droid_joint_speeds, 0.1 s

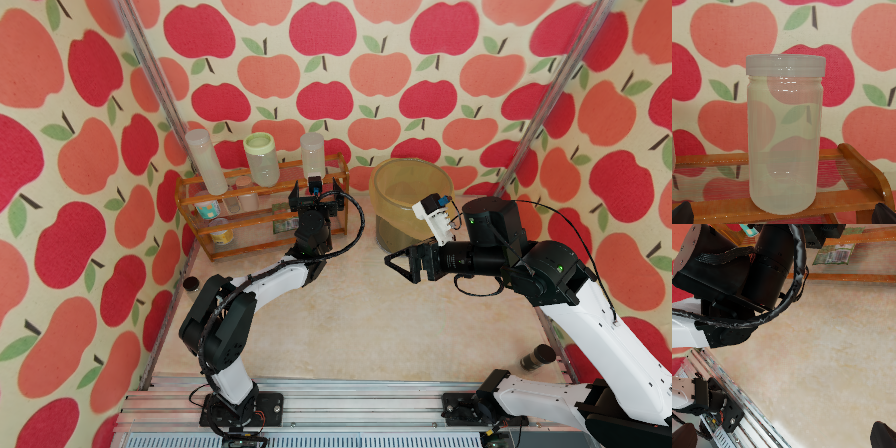R joints 40 68 92 -60 -16 22, 209 -67 386, 43 70 -56, 57 -70 -43, 95. L joints -33 98 63 49 -38 10, 469 125 344, 97 10 20, 10 -99 0, 95. Camera -134 72 883, 65 0 -76, 0 -100 0

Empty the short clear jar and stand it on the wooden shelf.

[0.00, 0.00, 0.00, 0.00, 0.00, 0.00, 0.00, 0.00, 0.01, 0.00, 0.02, 0.01, 0.03, 0.00]
